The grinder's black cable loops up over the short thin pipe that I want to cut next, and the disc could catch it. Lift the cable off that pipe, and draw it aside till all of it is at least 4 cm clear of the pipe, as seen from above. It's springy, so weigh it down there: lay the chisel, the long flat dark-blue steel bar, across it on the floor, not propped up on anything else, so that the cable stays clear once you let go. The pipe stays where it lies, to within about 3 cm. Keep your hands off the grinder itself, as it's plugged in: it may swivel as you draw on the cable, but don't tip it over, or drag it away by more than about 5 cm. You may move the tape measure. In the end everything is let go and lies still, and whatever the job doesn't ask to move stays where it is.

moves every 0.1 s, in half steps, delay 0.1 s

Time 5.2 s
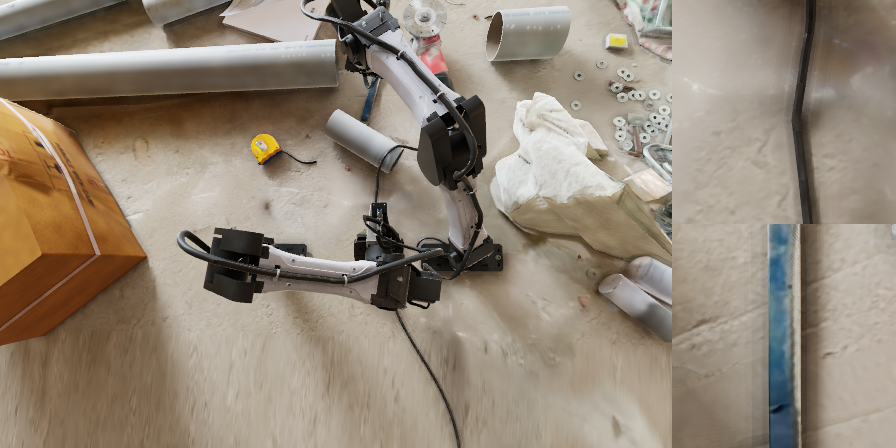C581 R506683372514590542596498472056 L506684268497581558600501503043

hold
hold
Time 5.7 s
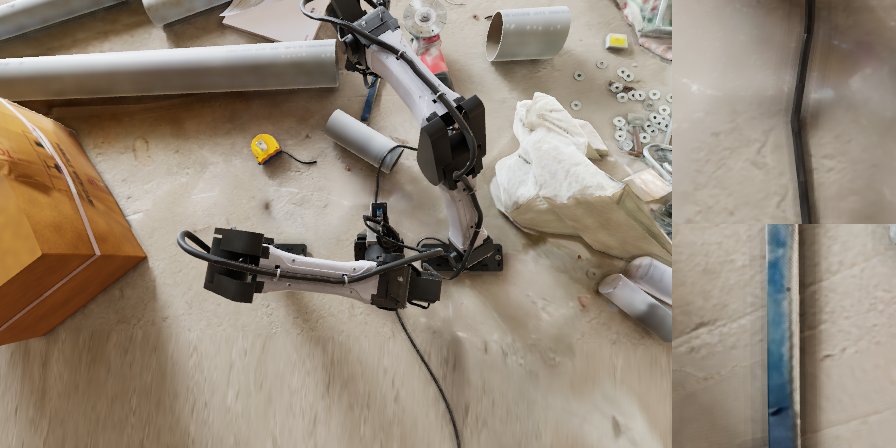C581 R506683372515589543596498471056 L507684268499581558600499503043

R510552521 L488548531502500506500
R519568516494498498500 L470558546503500516500
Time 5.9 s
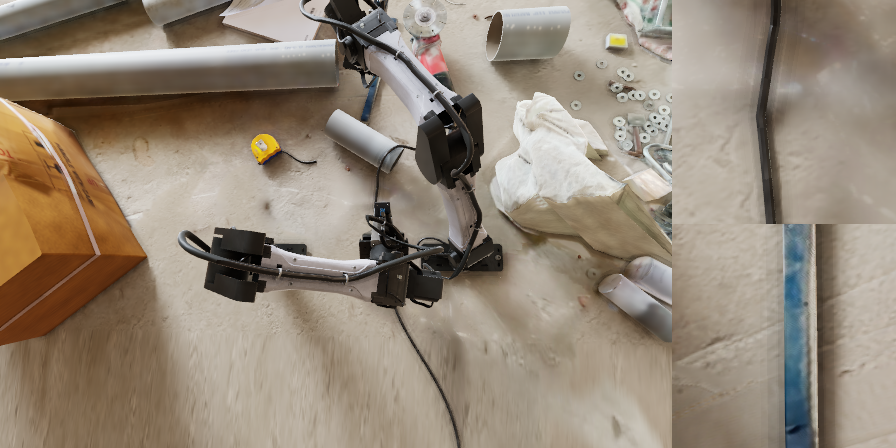C581 R504686375513588545596500471056 L510687269503582558600494503043

R527576520494498498500 L476568550503502512500
R534588525490498495500 L471578558501502514500
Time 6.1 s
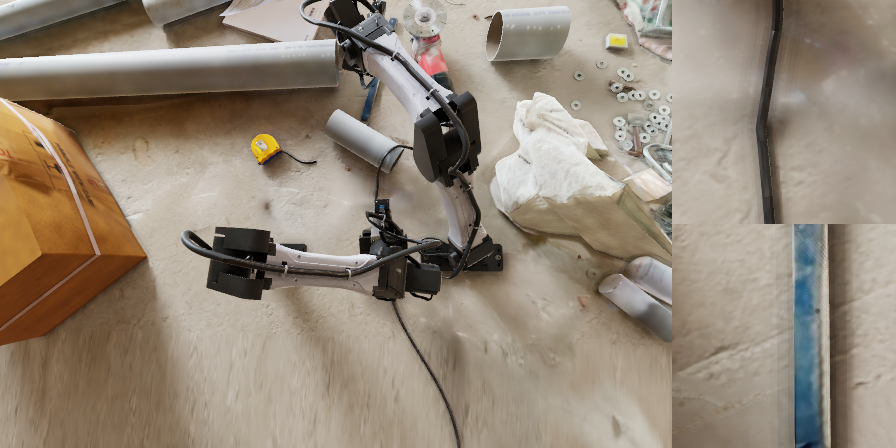C581 R503689377512588547596502471056 L511691271504581558600493503043

R533576511488498495500 L467558542501502518500
R527570508488498495500 L467548538501502518500
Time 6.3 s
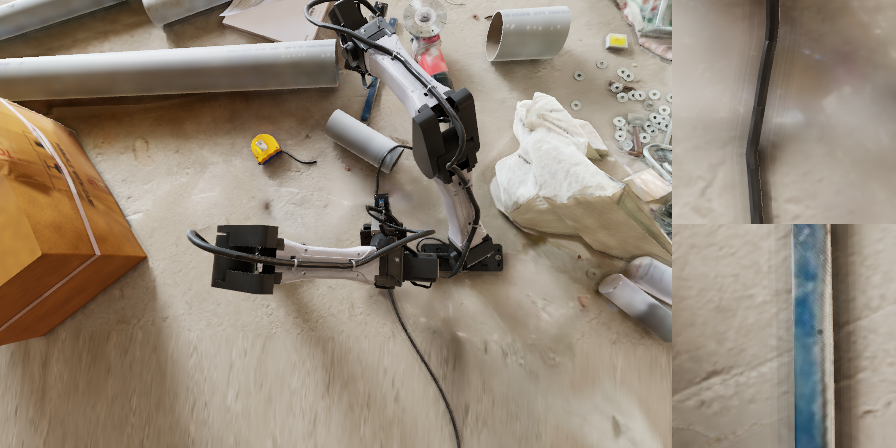C581 R505695380513588546596501471056 L511696275503581558600494504043

R521556510492496497500 L473546534501502514500
R521556512492496499500 L469552538501502514500
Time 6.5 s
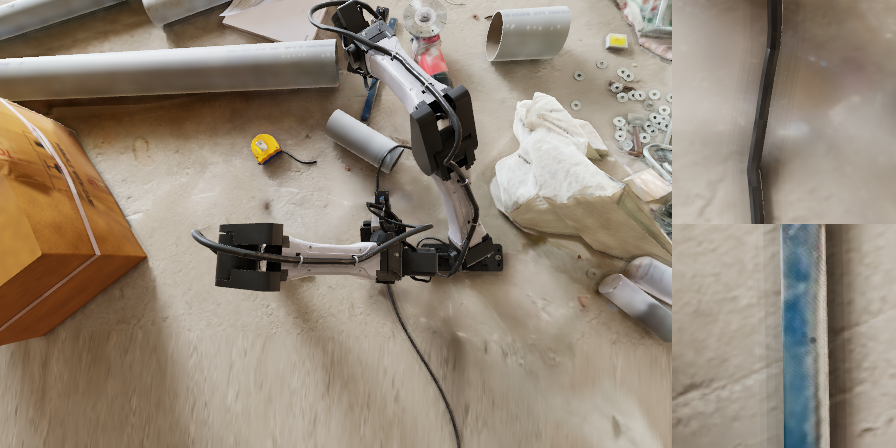C581 R506699381514588546596500471056 L511699277503581558600494503043

R523552510492498499500 L467548534501502516500
R524548506492498499500 L468540528501502516500
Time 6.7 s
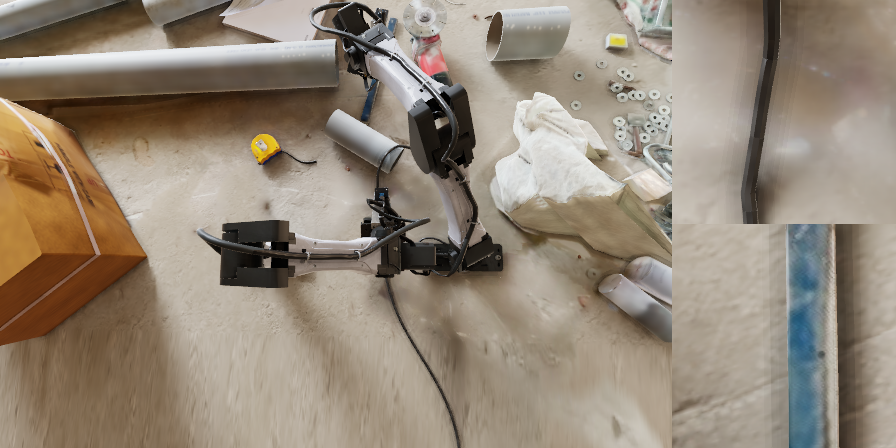C581 R506702383514588546596499471056 L511702280503581558600494503043

R520542506492498499500 L470534524499502514500
R518538501492498499500 L470530522499502512500
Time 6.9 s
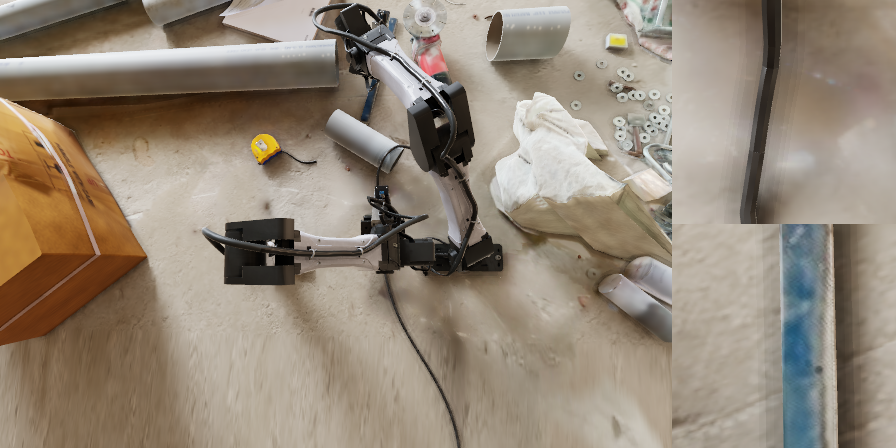C581 R507704384515588546596499471056 L511704281502581559600495503043

R518536501492498499500 L468528522499500512500
R516530505494498502500 L468530520499500512500
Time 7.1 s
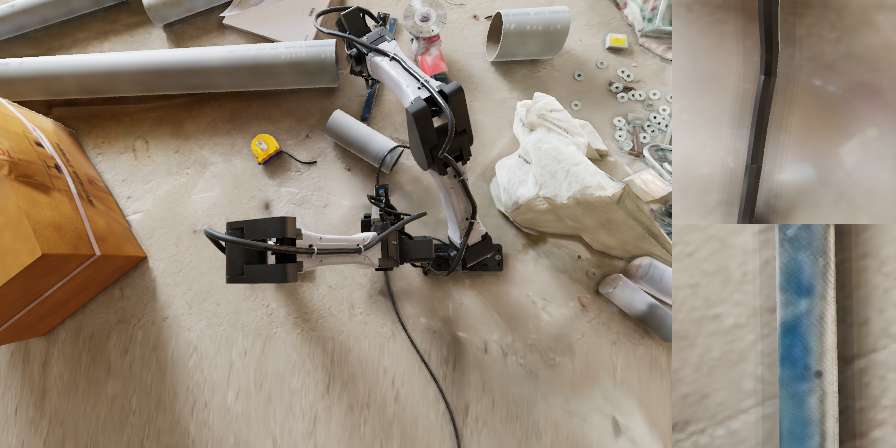C581 R507706384515588545596498471056 L511705283502581559600495502043

R515526507494498502500 L469532518499500512500
R515524507494498502500 L469530518499500512500
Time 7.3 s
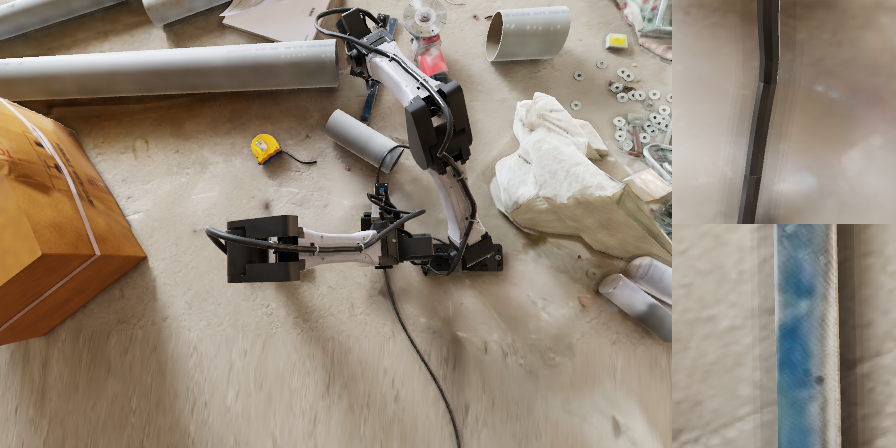C581 R508708384516588544596498471056 L511707283502581559600495502043

R513518507 L469524514499500512500
R511508507 L469518512499500512500
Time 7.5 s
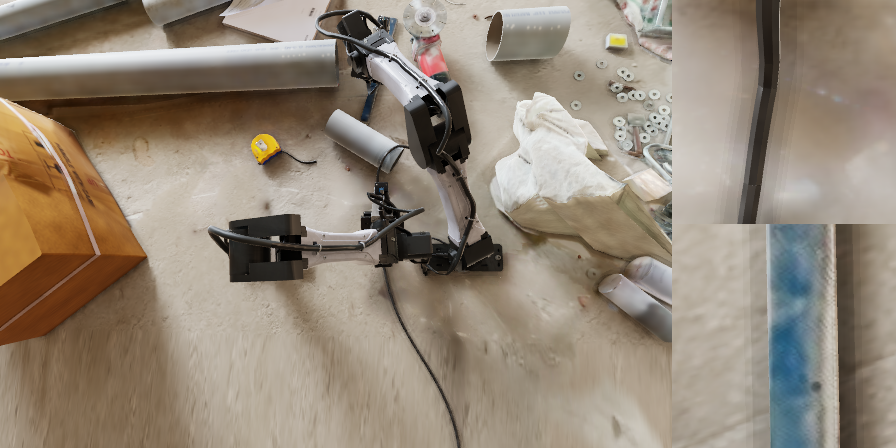C581 R508710384516589543596497471056 L510708284502581559600496502043

R512508505 L471516508499500512500
R512508505 L471516508499500512500
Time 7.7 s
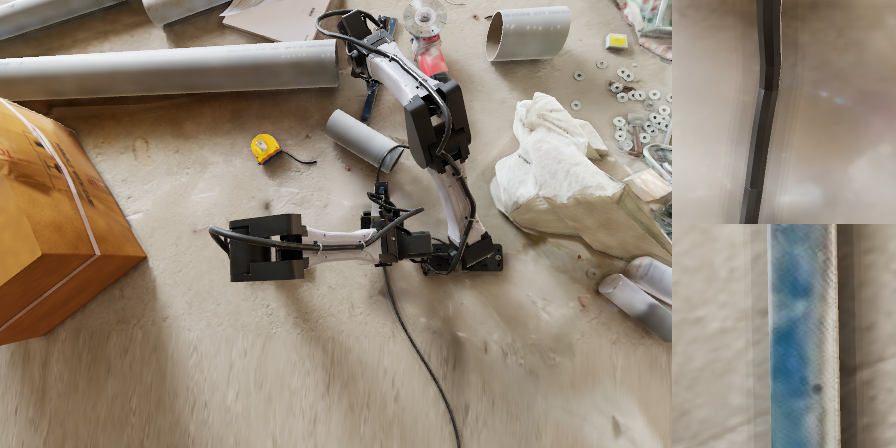C581 R508710384516589543596497471056 L510708284502581559600496502043

R512508505 L471516508499500510500
R510508503 L473514508499498510500
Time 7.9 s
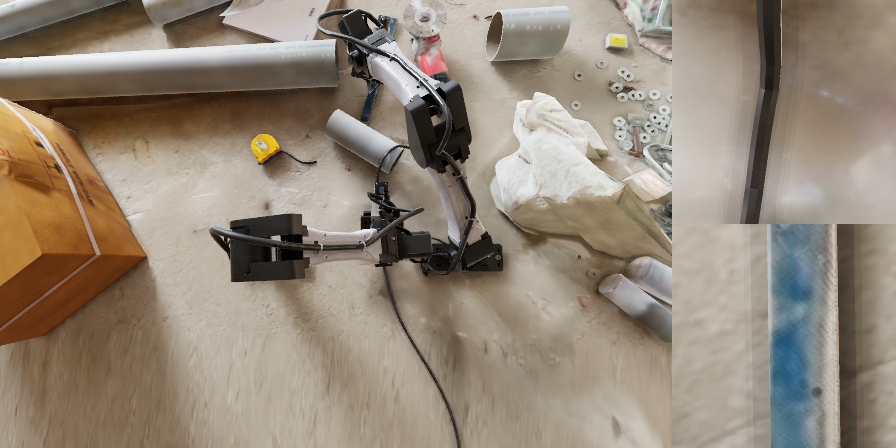C581 R508710385515589543596498471056 L510708284501581559600497502043

R506508500 L477510506499498508500
R504506498 L488506505
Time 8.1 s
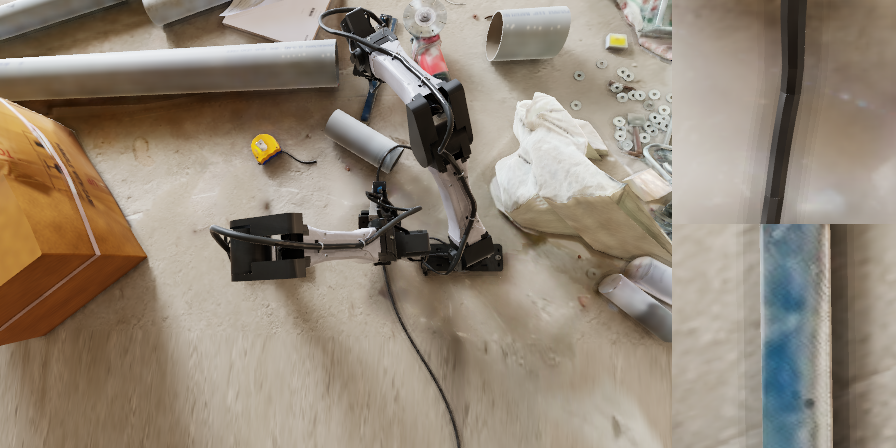C581 R509710385514589543596498471056 L508709285500581559600499502043

R502506498 L490504501
R502506498 L494502502
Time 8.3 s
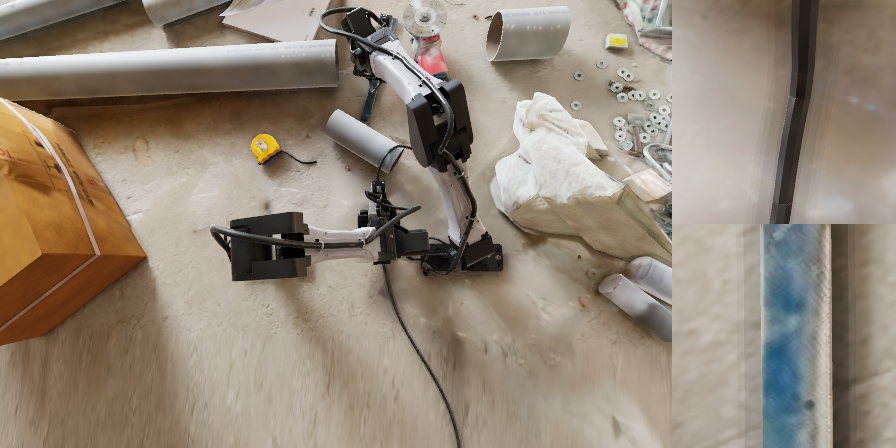C581 R509710385514589543596499472056 L508710285499581559600500503043

R502506498
R502506498
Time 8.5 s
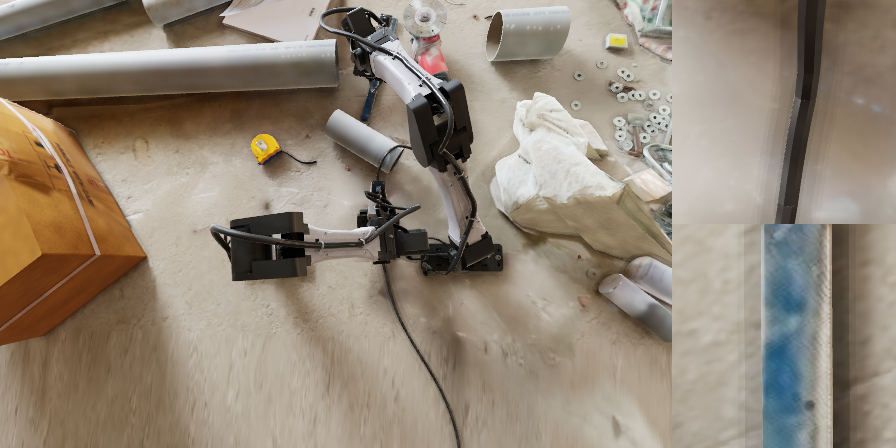C581 R509710385514589543596499472056 L507710285498581559600500503043

R502506498
R502506498
R502506498
R502506498
R502506498
R504504496500500500488 L500502500500500500488
R506504496500500500488 L498502500500500500488
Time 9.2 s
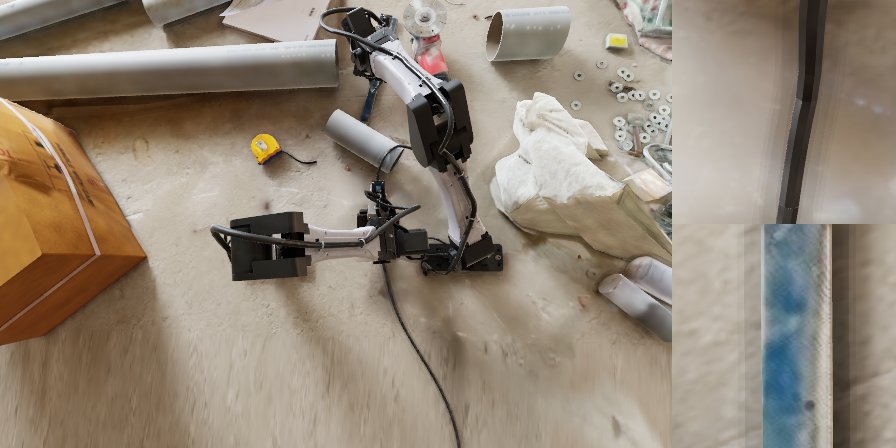C581 R509710385514589543596499472053 L507710285498581559600500503040

R508504495498500498460 L498502500500500500464
R509504491498500498460 L500502500500500500469
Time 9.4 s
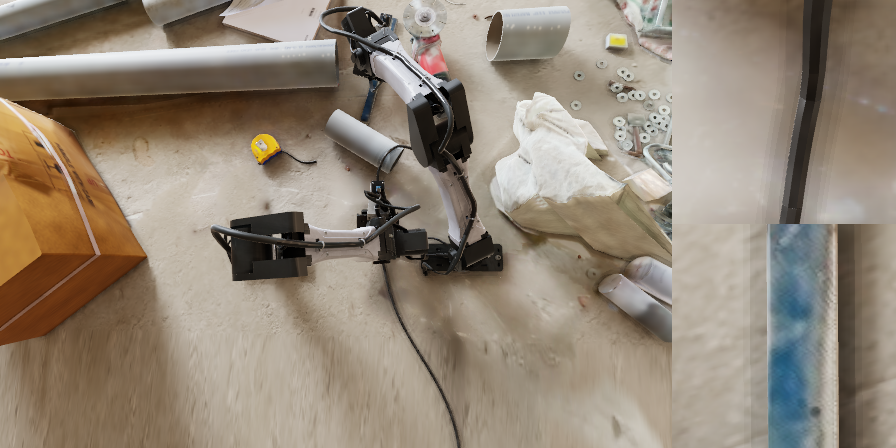C581 R509710386513589544596500472036 L507710285498581559600501503021

R507504490498500498473 L500500500500500500491
R507504489496500498477 L500500500500500500494
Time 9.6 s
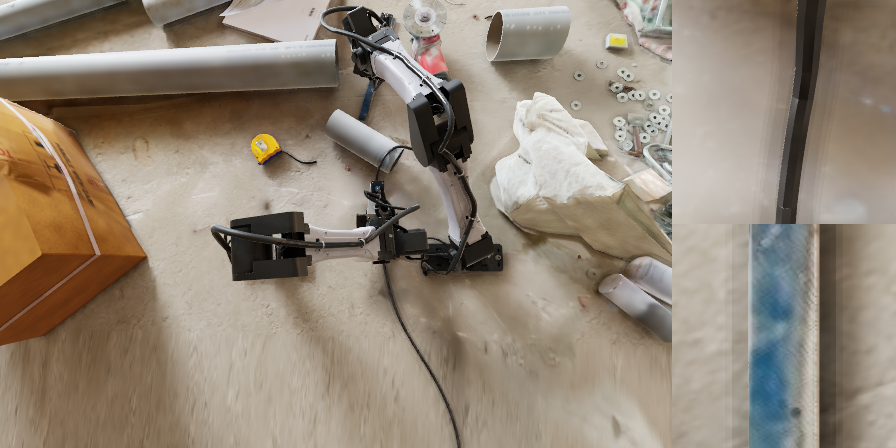C581 R509710386513589544596500472024 L507710285498581559600501503007

R507504489496500498477 L502500500500500500494
R507504490498500498477 L502500500500500500494
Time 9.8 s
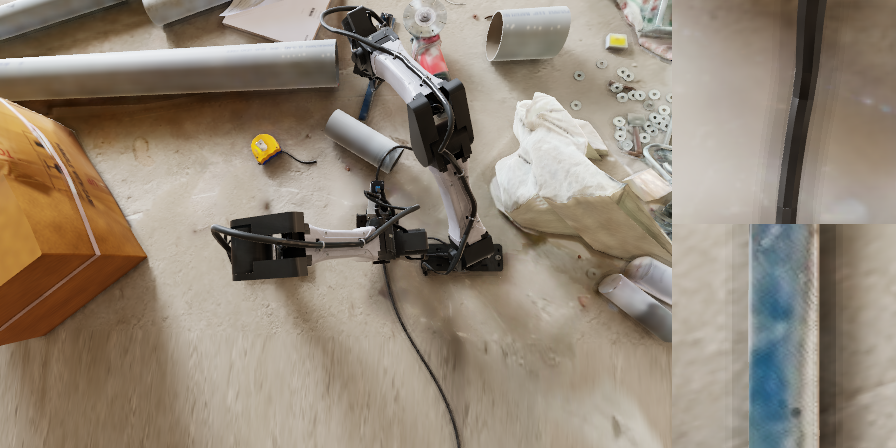C581 R509710386513589544596500472024 L507710285498581559600501503007

R506488494 L502478500500510500494
R508472499496496498490 L502456500500520500494
R508452503 L504426498500534498494
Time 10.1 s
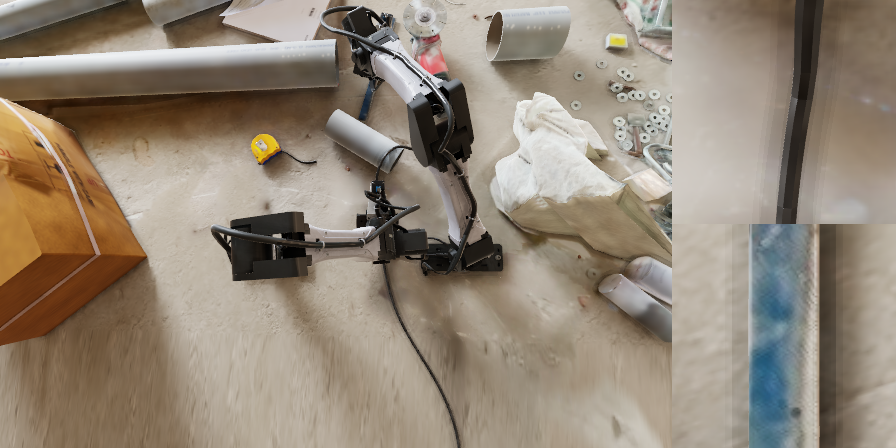C581 R509710386513589544596500472024 L506710285498581559600502501007

R505432508500494500490 L508398499498544494494
R499410510504488502490 L510396495498550496495
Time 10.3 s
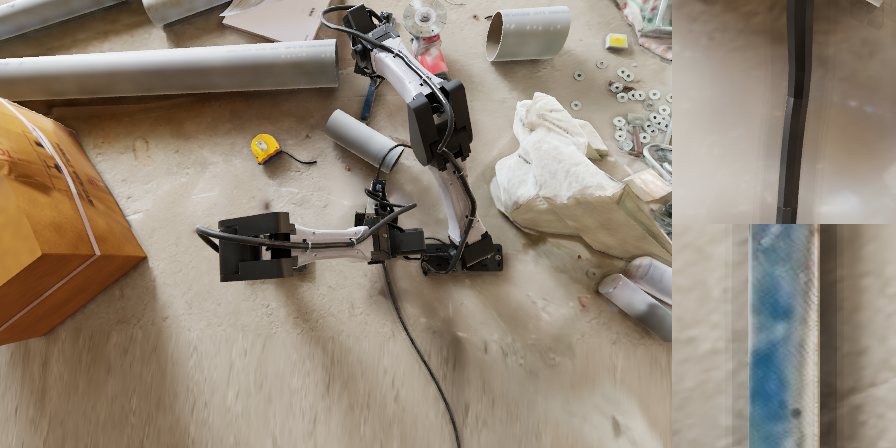C581 R510709386514590541597497474024 L506704285503581559600501493007

R493388513508482505490 L511406489498554500495
R487366515512474505490 L515436461500552504494
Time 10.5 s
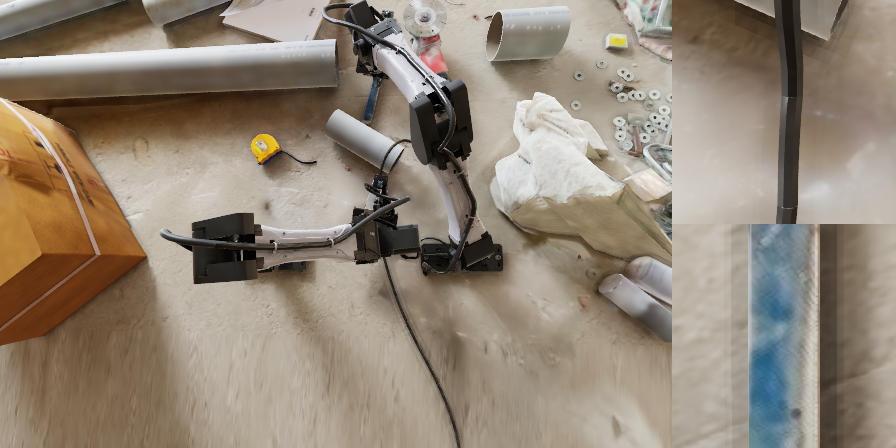C581 R511708384514592537597494477024 L507696285512581558598499481007

R479346518517468507490 L523452438500548502494
R476360522523474508490 L520470445500534500494
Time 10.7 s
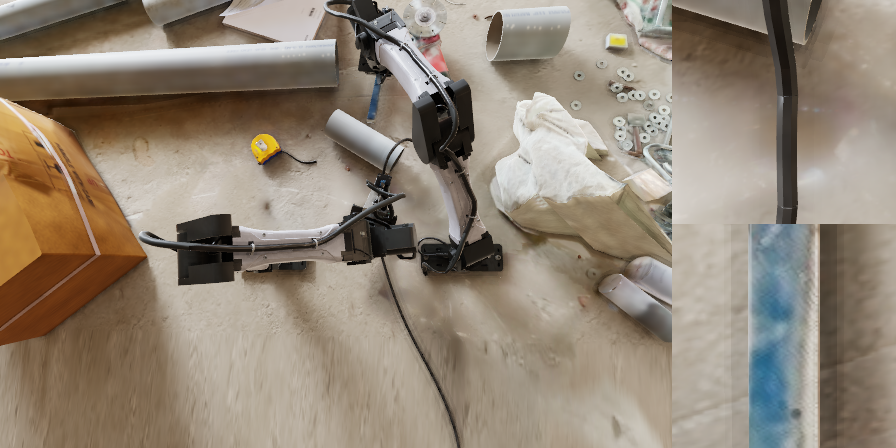C581 R512705384512593534598494482024 L507692283516581556595502470007

R480372523525482508490 L519474459498522496494
R485368511525484508490 L524488452496516494494
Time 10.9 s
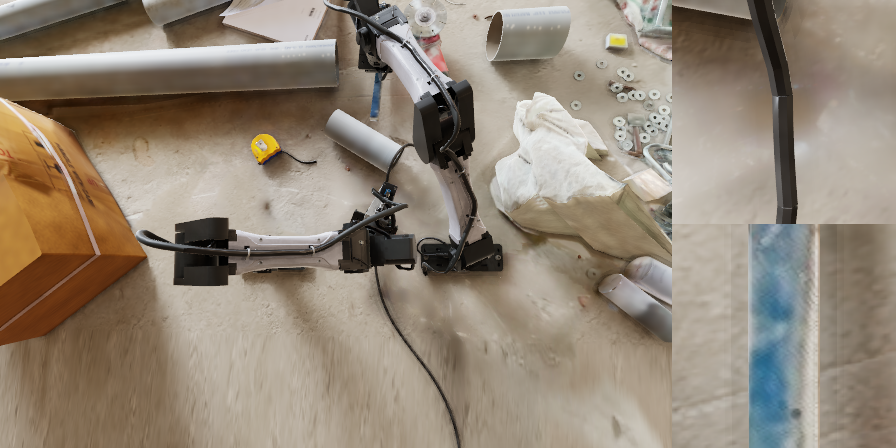C581 R511703384510594533599494489024 L508691280519581555593504463007

R486356505525482510490 L534498428497518492494
R488358505525484510490 L531498438497514492494
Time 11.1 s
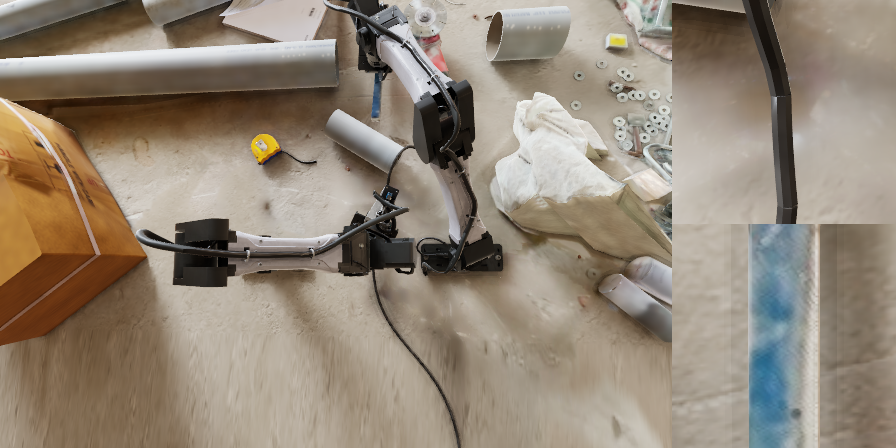C581 R510703384508594533600494493024 L508692277520581554591505459007

R489356507527490510490 L521496462497506492494
R491358511529494510490 L518490481497502490494
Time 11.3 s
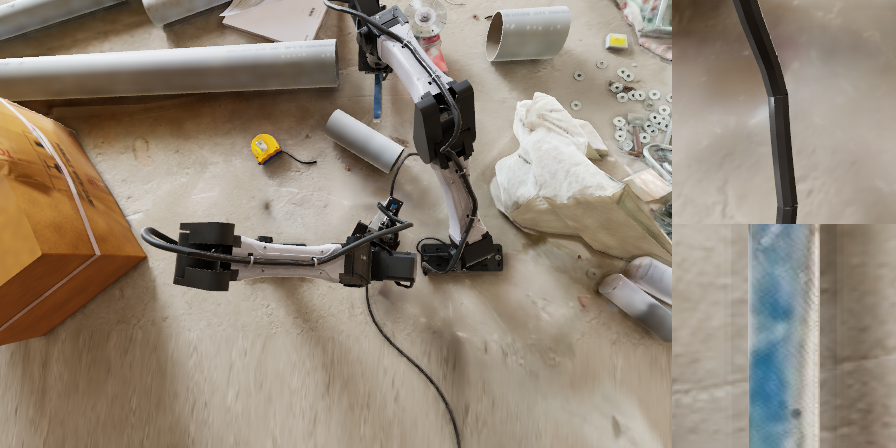C581 R510703383507594532600494497024 L510693273522582553589505455007

R492350505529490510490 L525498460497506490494
R492352505529492510490 L525498460497508492494
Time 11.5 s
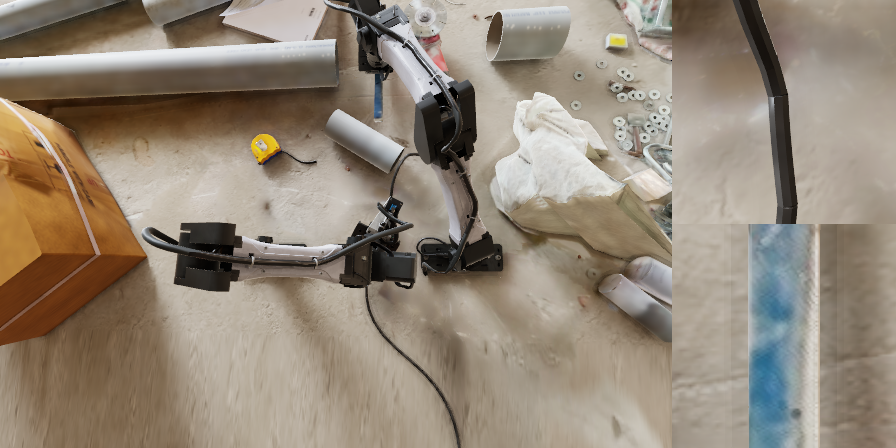C581 R510703382506595532600494498024 L510693272522582553589505455007

R491354509529494510490 L521496466497506492494
R491356513531496512490 L518490479497502492494
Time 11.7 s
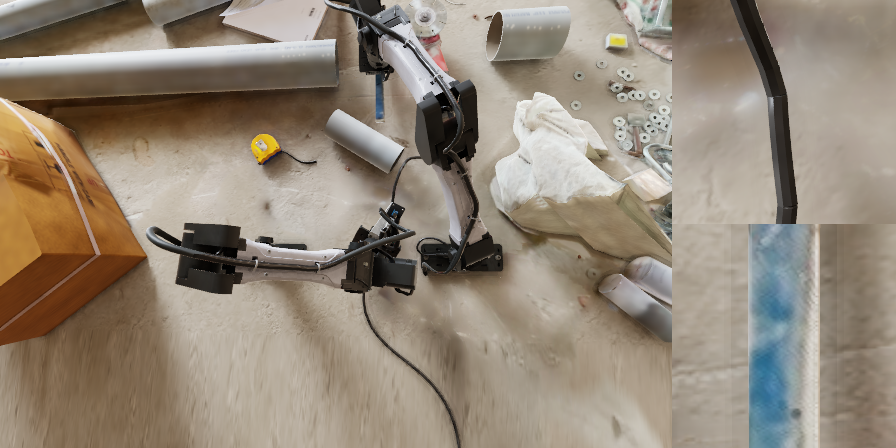C581 R510702382506595532600494500024 L510694270523582553588505454007

R492356499529488512490 L525508460497504490494
R492358499529490512490 L525508460497504492494
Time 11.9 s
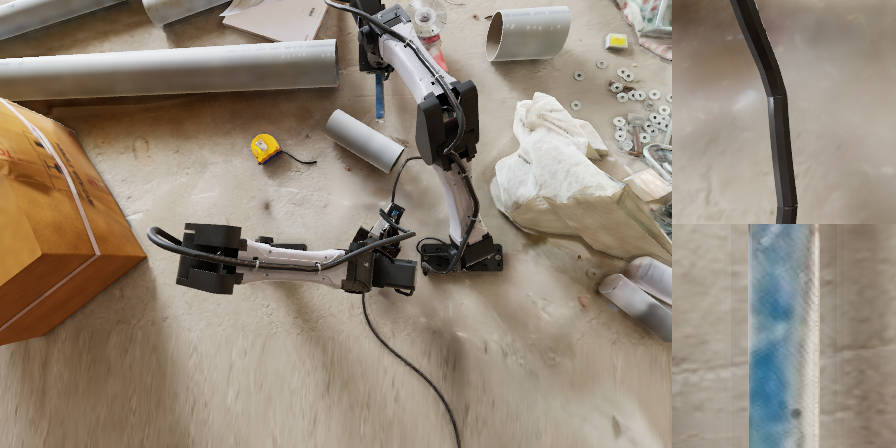C581 R510701382505595532600494501024 L511694270523582553588505454007

R492356503529492510490 L521506466497504492494
R489360513531496512490 L516494479497500492494
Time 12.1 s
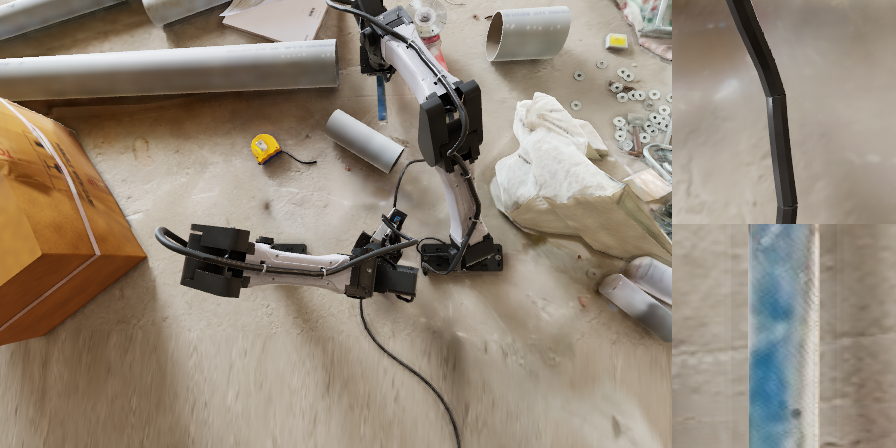C581 R510700380504595532600494504024 L512696267524581553588505453007

R488358501529488512490 L521508464497502492494
R490360495529486512490 L524514456497504492494
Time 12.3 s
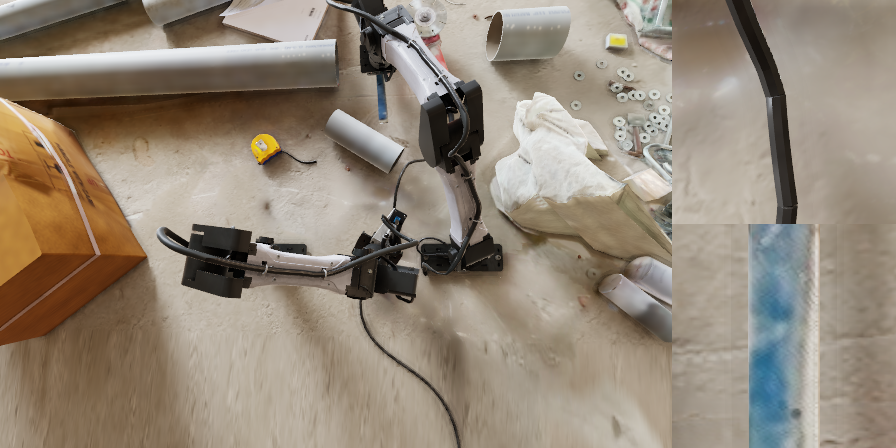C581 R510700380503595532600495505024 L512696267524581553588505453007

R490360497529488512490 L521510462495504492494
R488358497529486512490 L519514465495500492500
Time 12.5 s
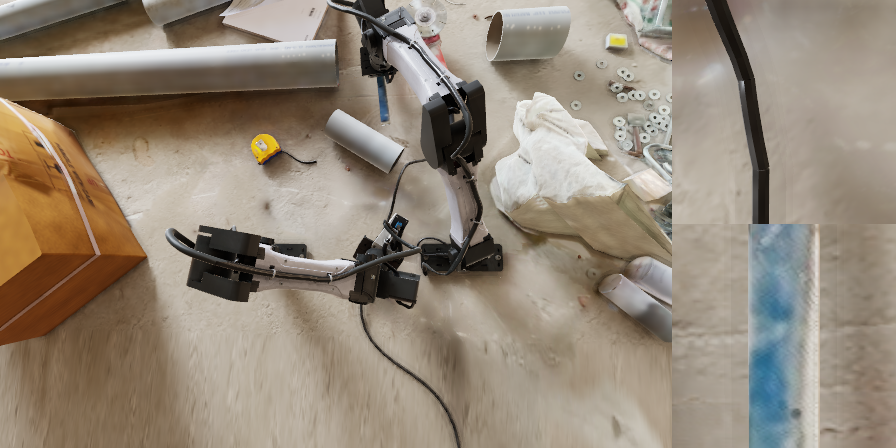C581 R510699378502595532600495508024 L513698265524581553588505452001

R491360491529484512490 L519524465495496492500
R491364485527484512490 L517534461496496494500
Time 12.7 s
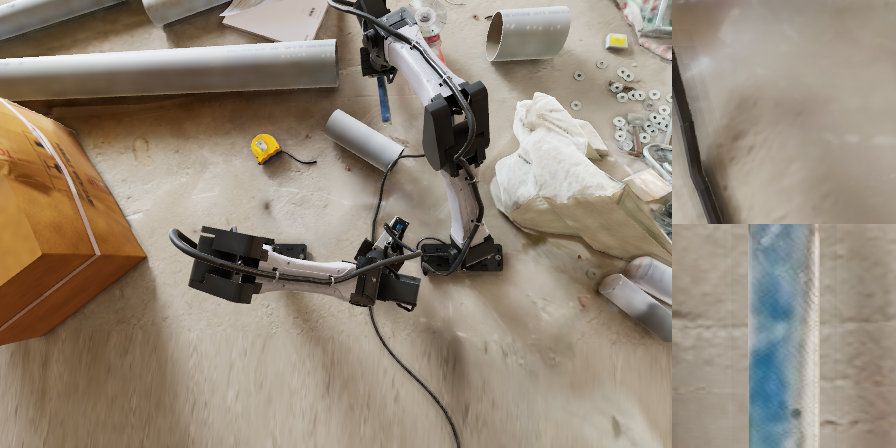C581 R510698377501595532599496511024 L514700263525581553588504452000

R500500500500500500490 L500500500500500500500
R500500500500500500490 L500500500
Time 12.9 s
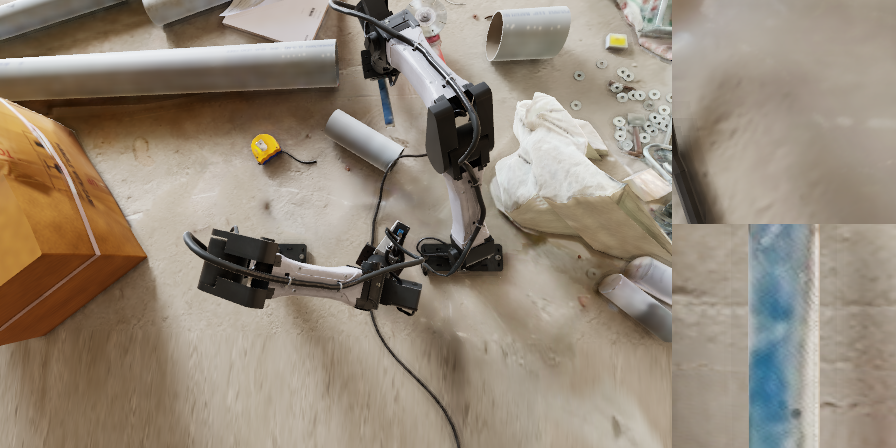C581 R511697376499595532599496514024 L514703261524582553588505453000

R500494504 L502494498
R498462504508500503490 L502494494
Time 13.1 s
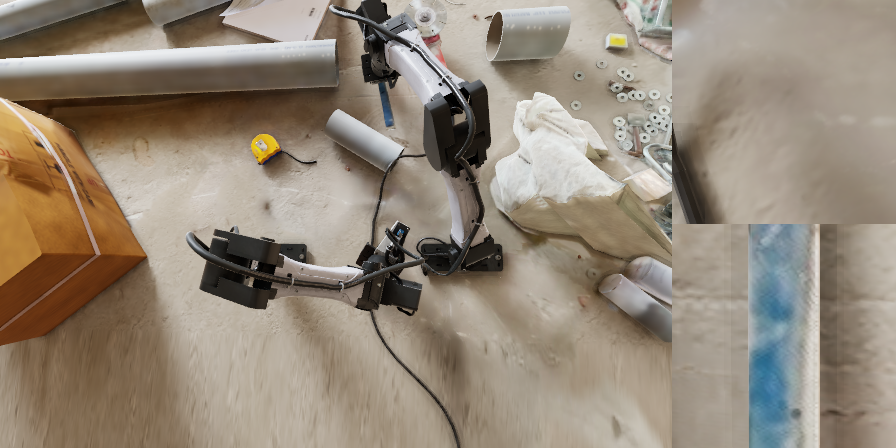C581 R511703375501596528599495514024 L514704261523582553588506453000

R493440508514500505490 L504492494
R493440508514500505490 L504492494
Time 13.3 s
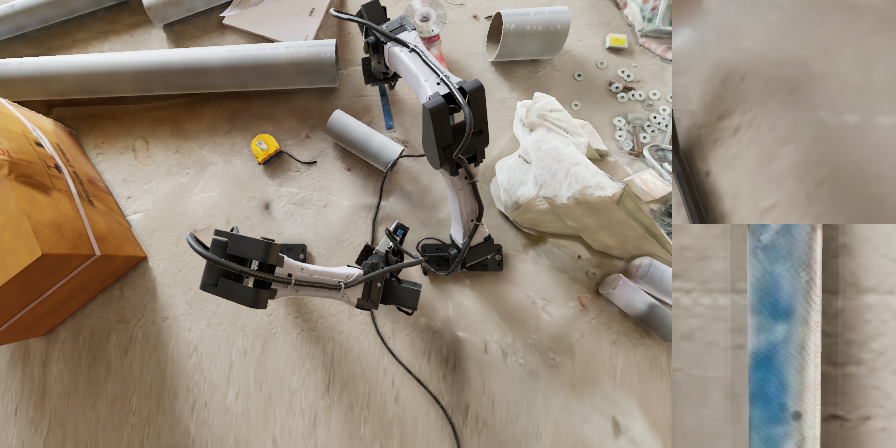C581 R511704375501596527599494515024 L513704261523582553588506453000

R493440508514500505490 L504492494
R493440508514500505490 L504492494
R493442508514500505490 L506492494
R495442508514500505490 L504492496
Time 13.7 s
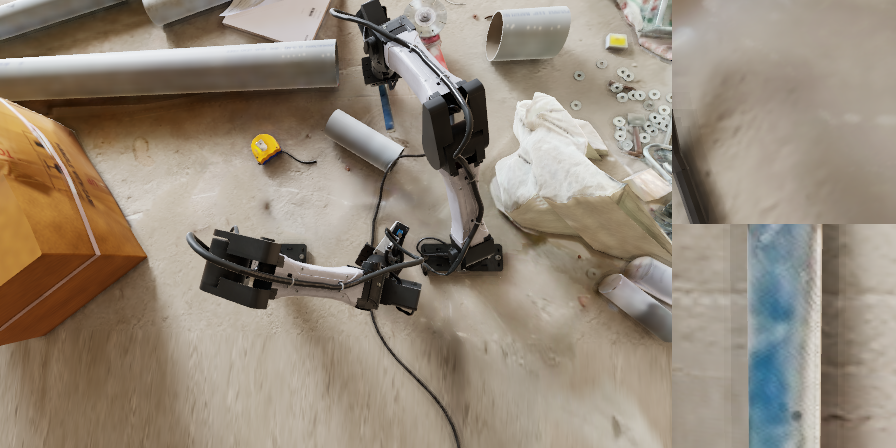C581 R511704375501596527599494515024 L513704262523582553588506453000

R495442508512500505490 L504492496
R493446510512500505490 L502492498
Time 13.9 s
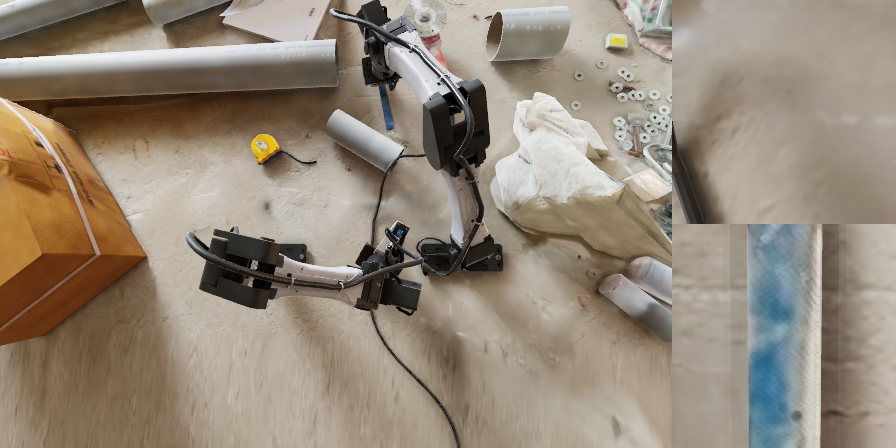C581 R511704375501596527599495515024 L514704261524582553588505452000

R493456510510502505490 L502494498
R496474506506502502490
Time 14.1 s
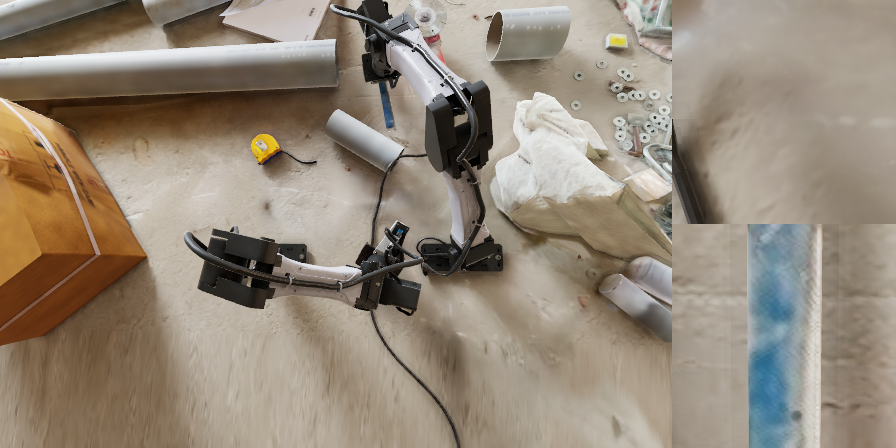C581 R511700375500595530599495514024 L514703261524581553588505452000

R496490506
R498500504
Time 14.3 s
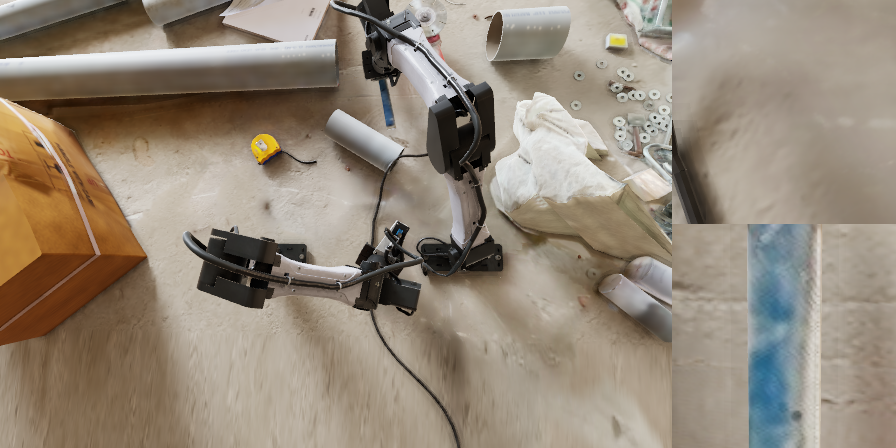C581 R511697375499595531599496514024 L514703261525581553588504452000

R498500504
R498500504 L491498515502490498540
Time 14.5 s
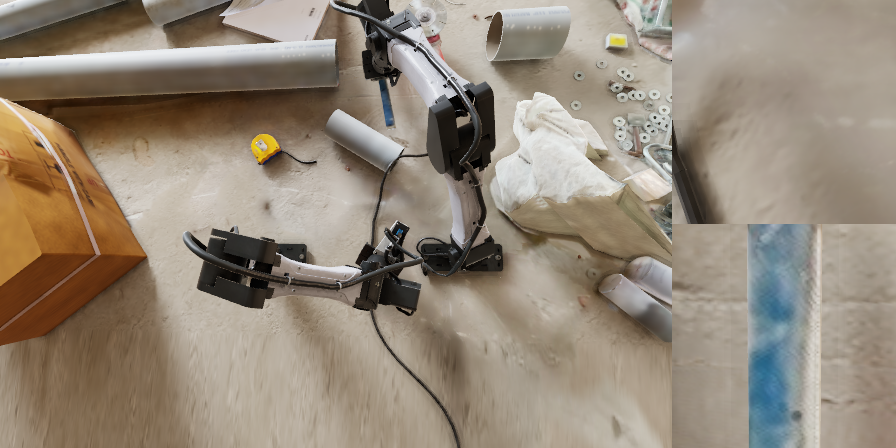C581 R511697375499595531599496514024 L514703261525581553588504452000

R500500504 L481496533502482496540
R500502504 L466494556504470494525
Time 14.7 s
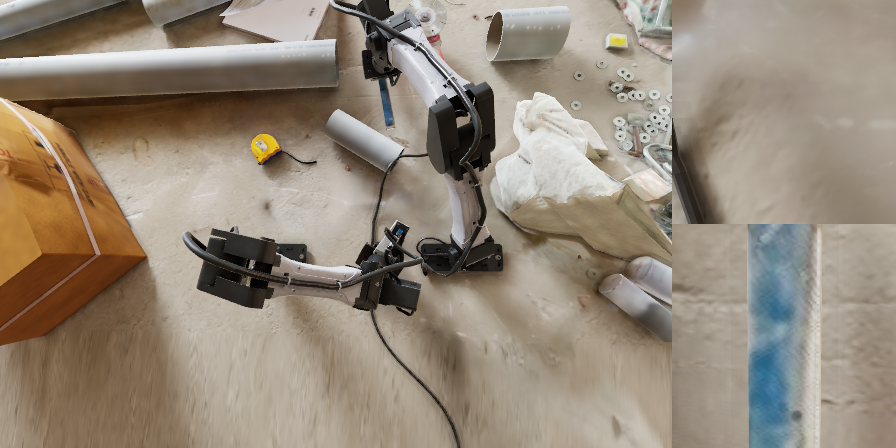C581 R511697376499595532599496513024 L514703262525581553588504453028

R500504502 L452494573507460492500
R500506500 L463496557506466494500
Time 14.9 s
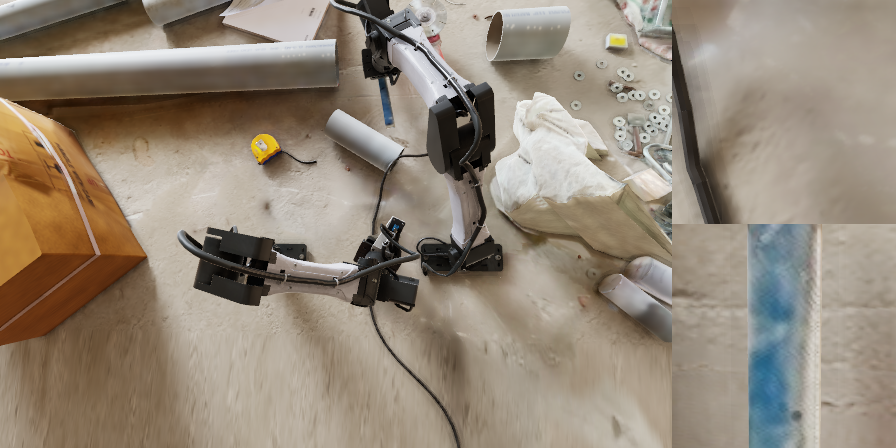C581 R511696376499595532599497513024 L512702265523580555591502459041

R502508500 L470506550506472494500
R502510498 L476514550504474494500
